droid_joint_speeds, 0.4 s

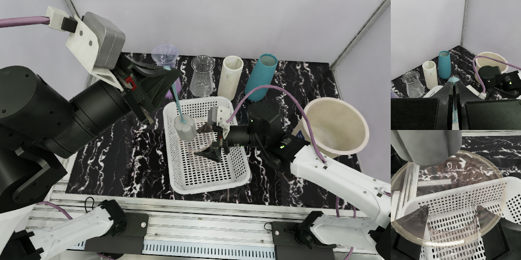R joints 43 81 53 7 -42 -15, 217 53 230, 4 97 -25, 100 -3 2, 68. L joints -43 58 94 -30 3 -5, 203 105 536, 69 -71 10, -72 -69 7, 1. Camera -38 57 810, 45 1 -89, 6 -100 2

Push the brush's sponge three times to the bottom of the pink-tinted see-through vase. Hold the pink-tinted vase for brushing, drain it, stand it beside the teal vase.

[-0.01, 0.00, 0.00, 0.00, -0.01, 0.00, 0.69, 0.00, 0.01, 0.02, -0.02, 0.00, 0.00, 1.00]
